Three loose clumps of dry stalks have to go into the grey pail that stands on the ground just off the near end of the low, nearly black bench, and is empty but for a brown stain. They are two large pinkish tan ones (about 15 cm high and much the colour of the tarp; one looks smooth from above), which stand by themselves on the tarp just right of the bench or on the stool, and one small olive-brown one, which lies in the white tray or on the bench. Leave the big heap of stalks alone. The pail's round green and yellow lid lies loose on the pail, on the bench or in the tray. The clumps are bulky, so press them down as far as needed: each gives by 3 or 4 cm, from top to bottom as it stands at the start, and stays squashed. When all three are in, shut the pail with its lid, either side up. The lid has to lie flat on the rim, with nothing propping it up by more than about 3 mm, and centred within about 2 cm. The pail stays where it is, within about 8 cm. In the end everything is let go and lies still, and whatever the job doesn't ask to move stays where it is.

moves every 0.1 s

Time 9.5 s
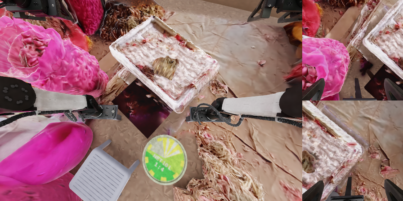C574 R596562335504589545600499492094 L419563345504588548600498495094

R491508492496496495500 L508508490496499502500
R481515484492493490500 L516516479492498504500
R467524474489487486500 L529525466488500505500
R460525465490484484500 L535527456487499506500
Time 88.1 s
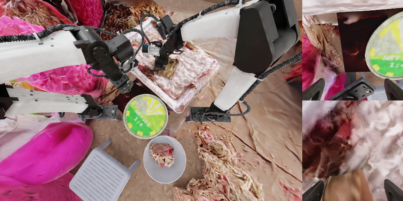C574 R507629343456589506508497600093 L465614304502600502568500427094

R503502498
R503502498
R502502498
R502502498
R502502498
R502502498
R502501499
R501501499
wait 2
R501501499500500499494
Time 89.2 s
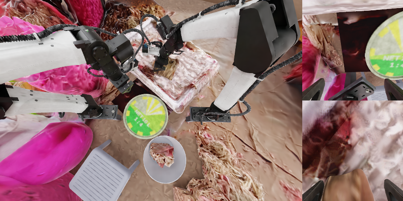C574 R507629343456590506508498600093 L465614304502600502568500427094

R501501499500500499494
R501501500500500500488
R500500501500500500488
R500500501500500500488
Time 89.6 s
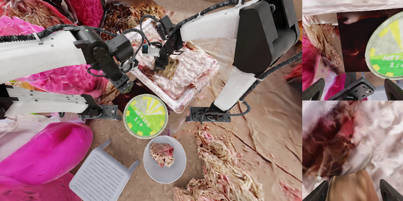C574 R507630341457590504508499600078 L465614304502600502568500427094

R500500502501500500488
R500500503501500501488
R499500503502500501488
R499500503502500501488
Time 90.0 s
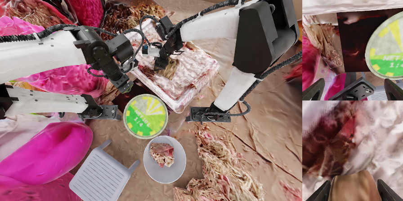C574 R507630341457590504507499600072 L465614304502600502568500427094

R499500503502500501494
R499499503502500501494
R499500503501500501494
R499500503501500501504
R499500503
R499500502
R499500503
R499500502
R499500502
R499500502
R499500502
R499500502
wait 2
R500490500503500502500
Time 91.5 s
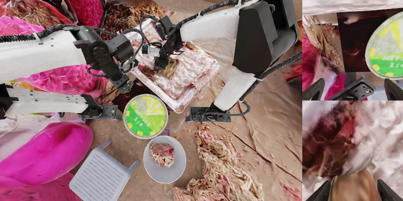C574 R507630341457590504508499600072 L465614304502600502568500427094

R501481500504500503500
R500463500508500506500
R500446501512500508500
R508429491512500509500
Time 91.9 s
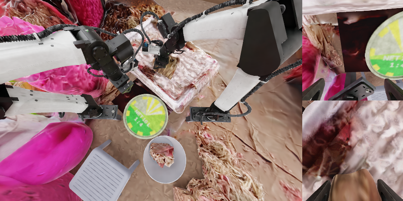C574 R507624343453588511508492599072 L465614304502600502568500427094

R518421477510500508500
R535430454504501502500
R548444434497502496500
R550464415492503489500
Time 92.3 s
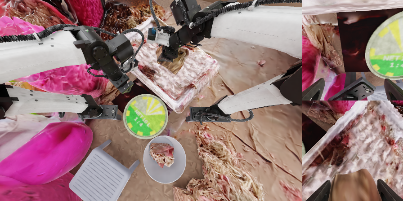C574 R513600336447581525512478597072 L465614304502600502568500427094

R546477405489504485500
R533491397488503483500
R525500395488503481500
R518510396489502481500
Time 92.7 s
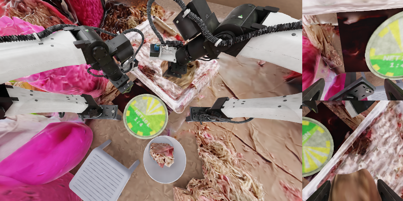C574 R516594312453585522507479598072 L465614304502600502568500427094

R514515401490503481500
R512521406492503481500
R511522411495503482500
R510528417497503483500
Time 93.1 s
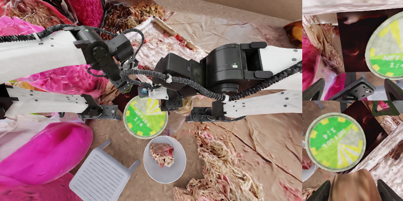C574 R509599275462592510493486599072 L465614304502600502568500427094

R508532421499503484500
R507534425501504487500
R503534427502503490500
R498533429503503495500
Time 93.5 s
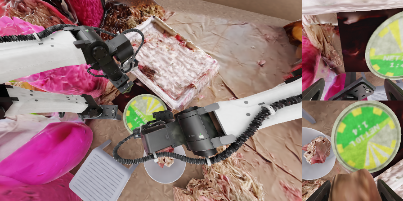C574 R508611251474596509484487598072 L465614304502600502568500427094

R494531430503502498500
R491529430503501502500
R489529429503501504500
R491529433503500505500
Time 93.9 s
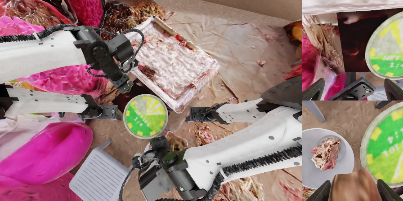C574 R505629224477597511478484596072 L465614304502600502568500427094

R493530437503500505500
R495526445503500505500
R495523451503499505500
R497518459503499505500
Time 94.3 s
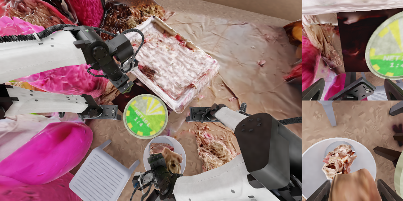C574 R502643205473596511475482595073 L465614304502600502568500427094

R499515465504499505500
R502511473504499503500
R504509478505499502500
R504501489504500501500
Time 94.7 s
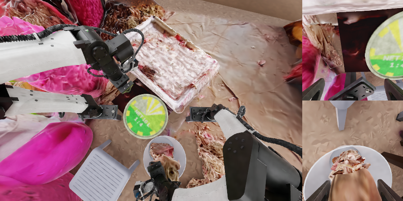C574 R501650195469594511473480594073 L465614304502600502568500427094

R505495497505501500500
R505491502505501500500
R505490503505501500500
R507491504505501499500
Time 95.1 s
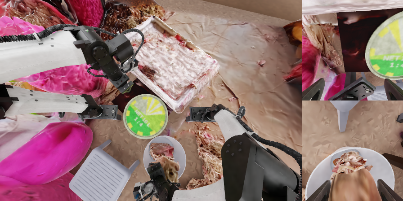C574 R501650194468594510473480594073 L465614304502600502568500427094

R507492504505501499500
R508493504505500498500
R509495507505500497500
R509498510505500496500
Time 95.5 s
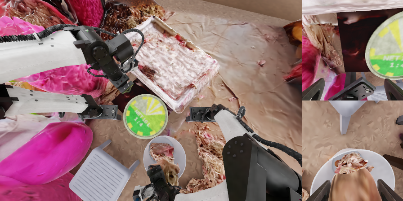C574 R500649192466593511474480594073 L465614304502600502568500427094

R508500511505500496500
R506499508504500497500
R503498505
R501498502
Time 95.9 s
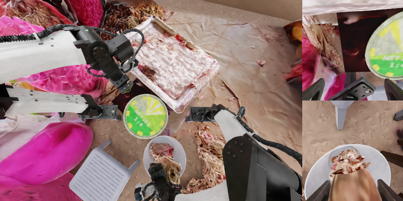C574 R502649195469594515473477594073 L465614304502600502568500427094

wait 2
R499498499
R499499499
R499498499
R499499499
R499499499
R499499499
R499499499
R499499499
R499499499
R499499499
R498512498497500502500
R497526498496500503500
R499543500497500503500
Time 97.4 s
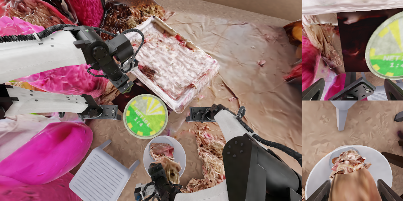C574 R502650194467594513474478594073 L465614304502600502568500427094

R502558503
R504565505501500499500
R505565507
R505555507502500499500
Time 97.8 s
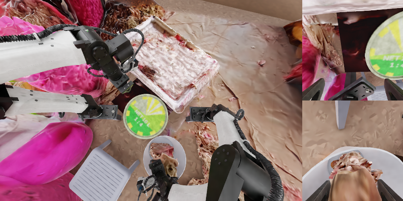C574 R502665195467594513474478594073 L465614304502600502568500427094

R504548506
R505542507501500499500
R506539509502500498500
R507530509
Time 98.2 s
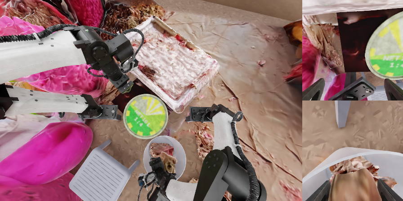C574 R502674195468594513474478594073 L465614304502600502568500427094

R506523508
R505517507
R505516507
R506516507
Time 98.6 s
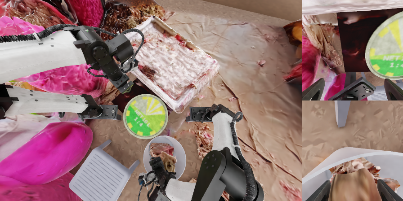C574 R502675195467594513474478594073 L465614304502600502568500427094

R506516507
R506514508
R507512507
R507511506
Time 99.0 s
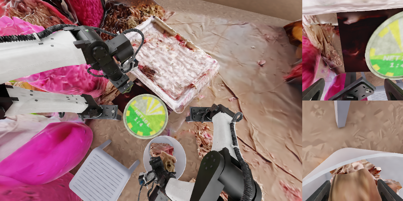C574 R502676195467593513474478594072 L465614304502600502568500427094

R507510506
R507510507502500498500
R507510507502500497522
R507510507502500497522
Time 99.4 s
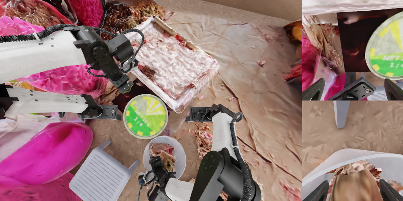C574 R501676195466593514475477594085 L465614304502600502568500427094

R508510507502500497515
R510510503501499496500
R508508500500499496500
R508508500500499497500
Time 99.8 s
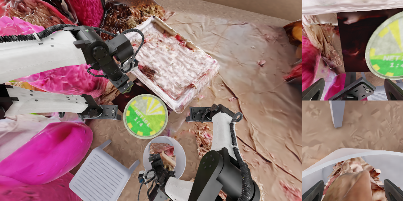C574 R502677197466593515476476594092 L465614304502600502568500427094

R508506500500499497500
R508503500500499497500
R510493501499498496500
R512484502499498496500
R520472505496497493500
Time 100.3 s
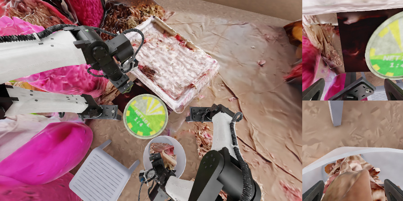C574 R503677198467593515475476594093 L465614304502600502568500427094

R525460505493497492500
R534453508490496490500
R539453508487495489500
R541463509486494488500
